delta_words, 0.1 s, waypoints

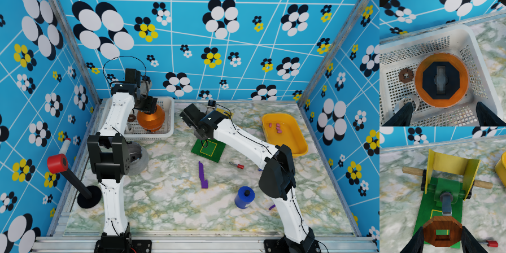R 103 711 563, 25 71 66, 96 -9 -27, 47. L -184 699 675, 14 83 54, 97 0 -25, 83. Camera 876, 2 78 62, 100 -2 0

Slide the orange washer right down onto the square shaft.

R right 8 down 20 away 7 tipnear 1 tipright 2 close 44 L right 0 tipaway 1 open 1
